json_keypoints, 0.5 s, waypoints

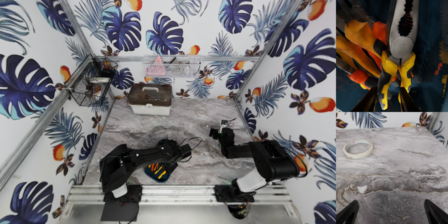R 386 -309 50, 87 -15 -46, -15 -99 3, 93. L 135 80 55, 4 23 -97, -68 -71 -19, 31. Camera -53 60 802, 62 0 -78, 0 -100 0
{"right": {"points": [281.6, -291.0, 105.4, 394.9, -252.6, 47.9, 378.0, -364.6, 51.5]}, "left": {"points": [130.2, 52.4, 171.9, 117.4, 61.9, 50.3, 152.2, 97.8, 60.1]}}

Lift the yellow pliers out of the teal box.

{"left": {"points": [131.7, 59.1, 165.9, 119.1, 72.3, 44.6, 153.6, 107.7, 55.4]}}
